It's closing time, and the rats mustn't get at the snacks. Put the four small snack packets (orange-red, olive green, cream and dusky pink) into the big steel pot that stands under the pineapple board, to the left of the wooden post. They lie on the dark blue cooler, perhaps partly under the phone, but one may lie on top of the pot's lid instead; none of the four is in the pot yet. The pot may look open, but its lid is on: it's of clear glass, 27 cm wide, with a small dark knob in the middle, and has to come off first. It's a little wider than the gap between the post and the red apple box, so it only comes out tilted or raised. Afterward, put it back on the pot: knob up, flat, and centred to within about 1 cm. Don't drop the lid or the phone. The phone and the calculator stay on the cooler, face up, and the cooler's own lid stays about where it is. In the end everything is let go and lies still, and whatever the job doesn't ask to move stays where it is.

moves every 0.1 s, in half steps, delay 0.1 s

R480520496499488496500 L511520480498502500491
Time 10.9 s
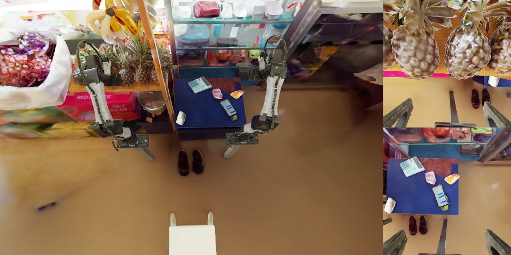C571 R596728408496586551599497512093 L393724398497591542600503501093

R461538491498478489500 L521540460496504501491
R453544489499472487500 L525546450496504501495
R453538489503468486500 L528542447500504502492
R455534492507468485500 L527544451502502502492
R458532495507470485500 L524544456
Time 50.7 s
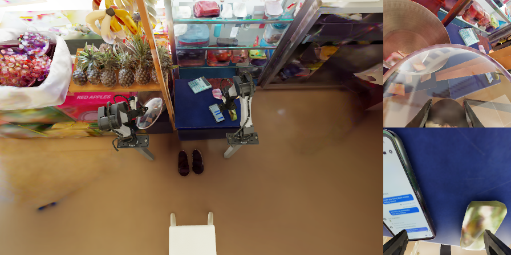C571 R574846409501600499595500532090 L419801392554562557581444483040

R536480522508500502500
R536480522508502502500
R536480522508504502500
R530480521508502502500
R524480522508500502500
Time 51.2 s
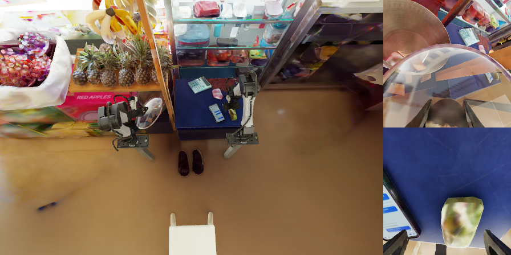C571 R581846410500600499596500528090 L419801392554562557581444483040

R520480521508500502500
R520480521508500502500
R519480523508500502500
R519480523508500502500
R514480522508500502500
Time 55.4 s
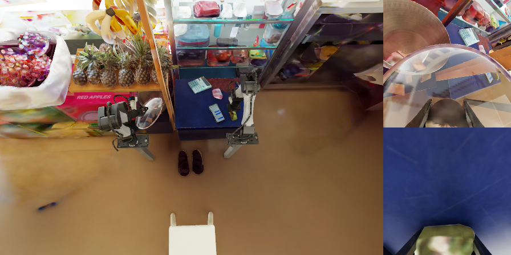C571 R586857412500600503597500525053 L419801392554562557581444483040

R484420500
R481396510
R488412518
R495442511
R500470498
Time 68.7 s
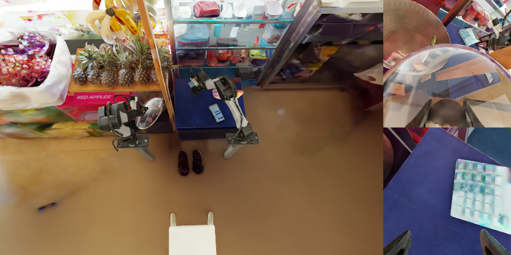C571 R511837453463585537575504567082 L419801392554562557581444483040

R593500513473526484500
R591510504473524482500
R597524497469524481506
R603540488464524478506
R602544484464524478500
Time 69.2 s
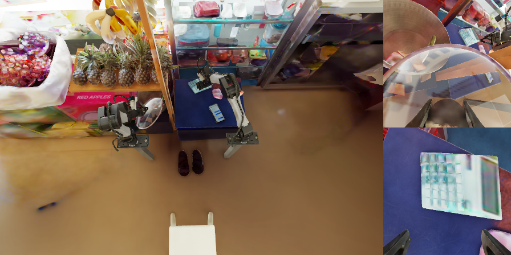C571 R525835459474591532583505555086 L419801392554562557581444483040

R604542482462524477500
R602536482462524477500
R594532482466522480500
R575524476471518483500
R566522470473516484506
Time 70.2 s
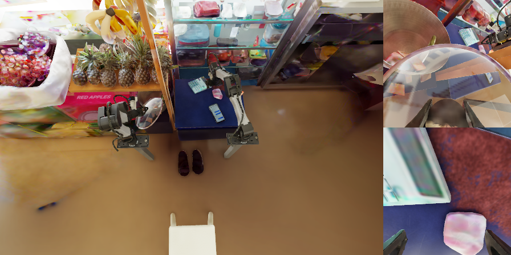C571 R547844463493599512593502538093 L419801392554562557581444483040

R542508477482510490500
R537508480484508490500
R538508478484508490500
R536508475483508492500
R532506476485508493500
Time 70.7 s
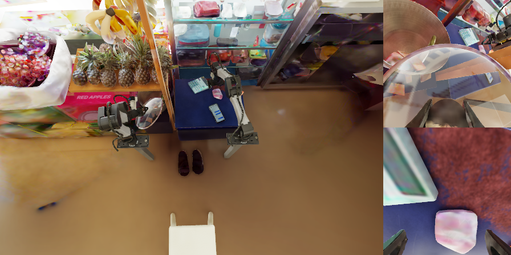C571 R551845463496600508594501535093 L419801392554562557581444483040

R526504475487506493500
R521502478489506493500
R519502480491506496500
R519500480491506496500
R518500484491504496500
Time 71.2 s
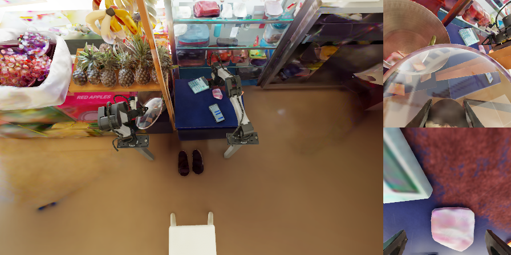C571 R553846462497600505594501533093 L419801392554562557581444483040

R513500487493502496500
R508500492
hold
hold
hold
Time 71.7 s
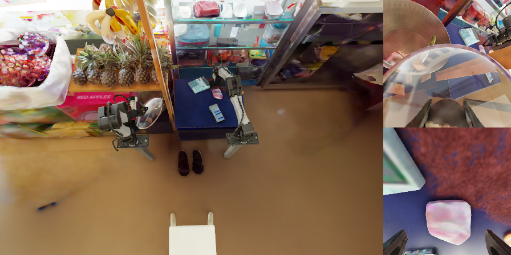C571 R555846460499600501595500532093 L419801392554562557581444483040

hold
hold
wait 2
R502522498502496500500
R507542497502494500500
R507554495500494500500
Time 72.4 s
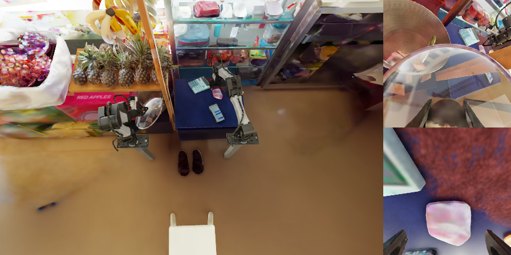C571 R555846461499600502595500532093 L419801392554562557581444483040

R506562493
R505550495
R503530507
R500512516508498502500
R500508518508498502500
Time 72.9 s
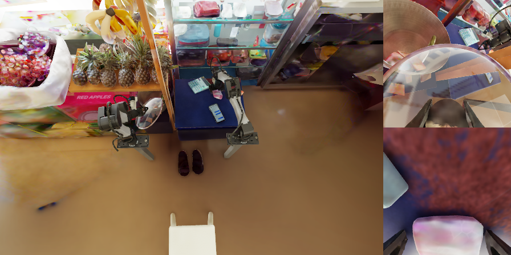C571 R555856458500600499594500533093 L419801392554562557581444483040

R502510511504498501495
R503508507502498500495
R502508502502498502491
R502508498500498502491
R502508498500498502491
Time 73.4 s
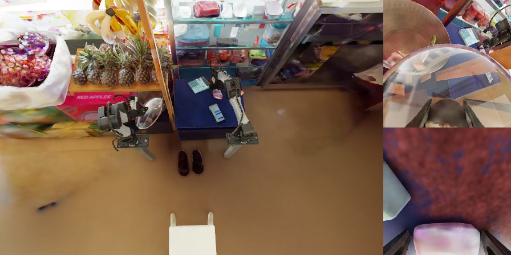C571 R555856460500600502594500533083 L419801392554562557581444483040

R503508497500498502491
R501508496500498502491
R501508496500498502491
R499508494500498502491
R502508492498498500491
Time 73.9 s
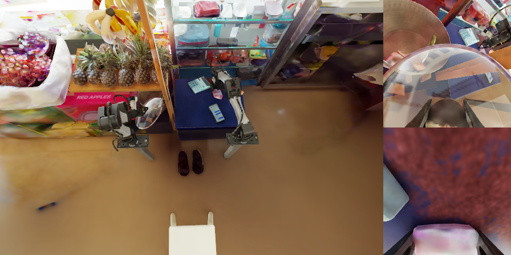C571 R556856461499600503594500534070 L419801392554562557581444483040

R502508492498498500491
R502508492498498500495
R501506494498500500495
R496480491498500500495
R490452490498500500506
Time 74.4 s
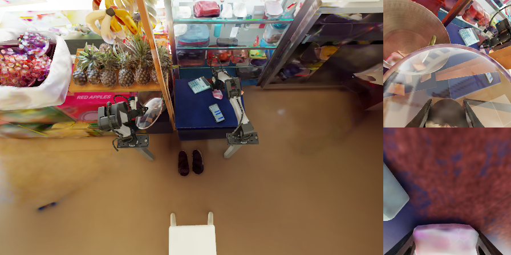C571 R556856461499600503594500534069 L419801392554562557581444483040

R484426490
R478400499
R477400513
R474406525509500504500
R478422526509500504500
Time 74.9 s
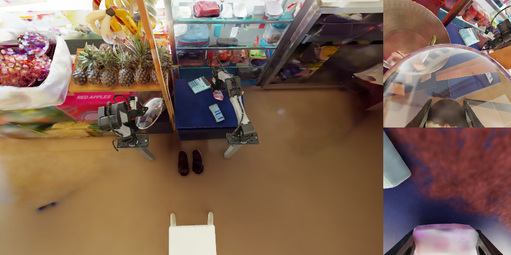C571 R556853456501600498594500535069 L419801392554562557581444483040

R483438521508502502500
R484444517506502501500
R484444517506502501500
R483446521507502504500
R485452523509500504500
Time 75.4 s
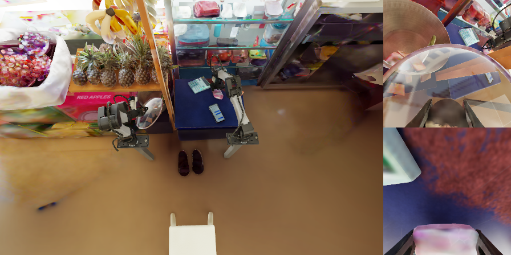C571 R555849457501600498594500534069 L419801392554562557581444483040

R491468521508500502500
R496490509
R500506500
R502514492
R501512494
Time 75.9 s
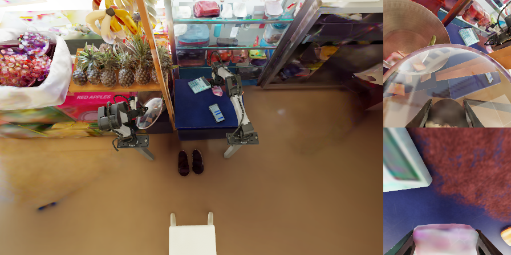C571 R553842460499600503594499534069 L419801392554562557581444483040

R501512494
R501512494
R501512494
R503512495
R503512495
R501512494
R475498492506494508500
R447484488515488514500
R435470489521486517500
R411432521536484524500
R401408548546484531500
R411408552547484529500
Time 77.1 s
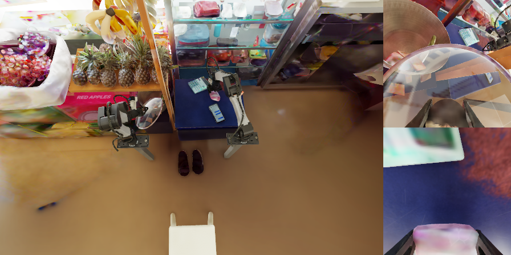C571 R544844451494600506591503541069 L419801392554562557581444483040

R410416543544484530500
R411426533542482530500
R416434526539482527500
R410428527541482528500
R403418531542482530500
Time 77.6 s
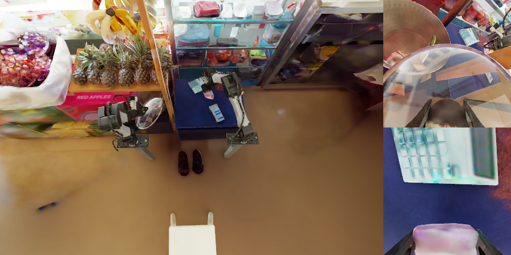C571 R532837450481596520587507550069 L419801392554562557581444483040

R411418531540482530500
R407414532542482532500
R403414530544480532500
R412420527540482530500
R406416524542480532500
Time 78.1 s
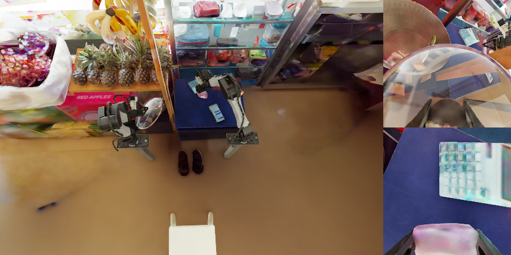C571 R518832449467589532580508560069 L419801392554562557581444483040

R400414525546480533500
R410414525542482532500
R404410526544480532500
R400406525545480535500
R411412523544482532500
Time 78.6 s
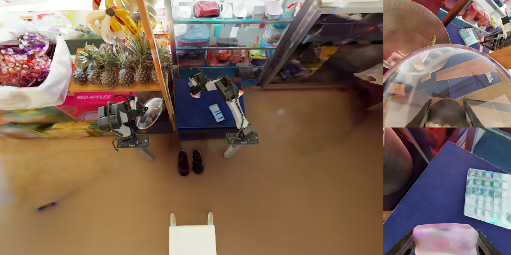C571 R502827447451577542571508570069 L419801392554562557581444483040

R406412518544480532500
R402414515545480535500
R414422516542482532500
R412432509542480532500
R411444505540480532500
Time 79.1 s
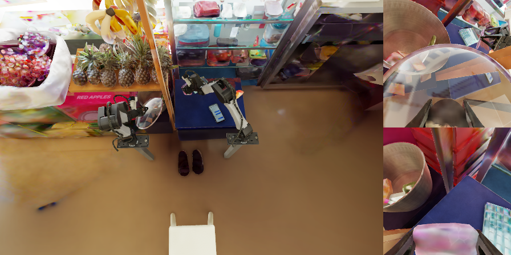C571 R488819447437561548563504577069 L419801392554562557581444483040

R423458505535482526500
R415460503535482526500
R406450508535482528500
R401442511536484531500
R396446507533484528500
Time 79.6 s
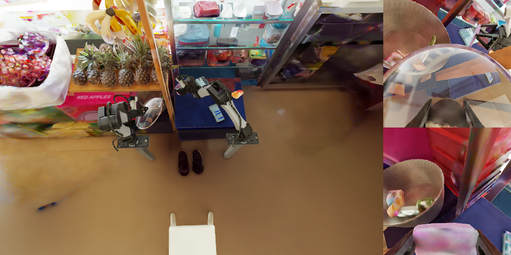C571 R474818446426547549555499584069 L419801392554562557581444483040

R399454504527486525500
R407460504524488522500
R409468502520490519500
R411474505516492518500
R417480504513494515500
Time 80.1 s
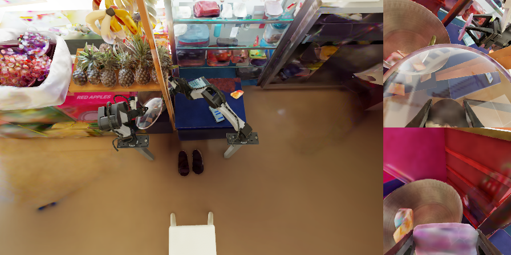C571 R455814445418533547548495588069 L419801392554562557581444483040

R430512501508496508500
R442542501503498503500
R463548502
R485568503497502495500
R499568506497502493500
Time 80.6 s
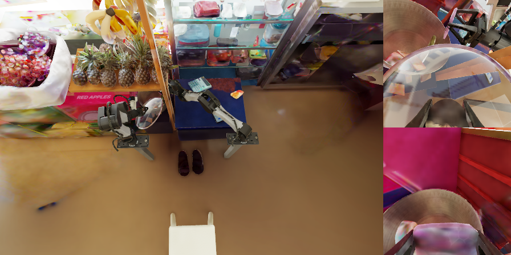C571 R441821444415530543543494590069 L419801392554562557581444483040

R500556510499504496500
R506544512501504496500
R510548510499504494500
R511548513499506494500
R510544512501506494500
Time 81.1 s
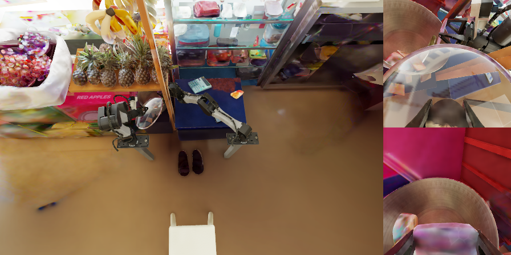C571 R439828443415533541542495591069 L419801392554562557581444483040

R510538512503506497500
R511532515503506497500
R511528515503506497500
R511524515503506497500
R509522514504504499500
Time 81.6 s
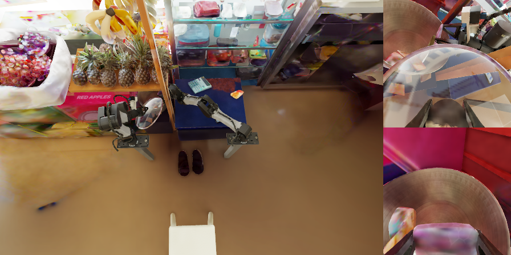C571 R439834442416536541542496591069 L419801392554562557581444483040

R509524514504504499500
R509520514504504499500
R509512514504504499500
R509504516506504499500
R509502516506504501500
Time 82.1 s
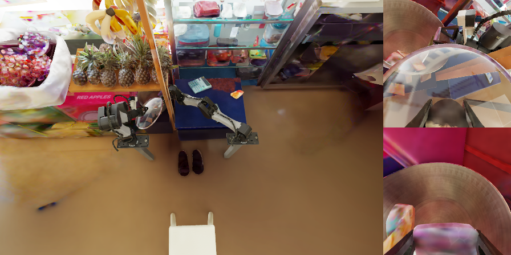C571 R439837442416538540542496591069 L419801392554562557581444483040

R509502516506504501500
R509502516506504501500
R509500516506504501500
R509500514506504501500
R509500514504504501500
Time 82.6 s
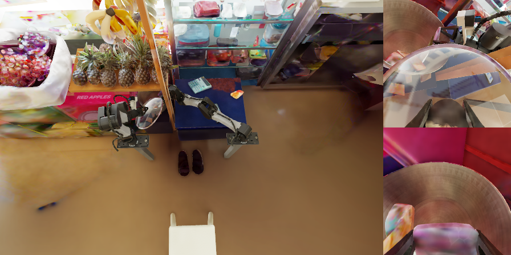C571 R439837442416537540541495591069 L419801392554562557581444483040

R509500514504506501500
R507500514504504501500
R508500512
R508500512
R508500510
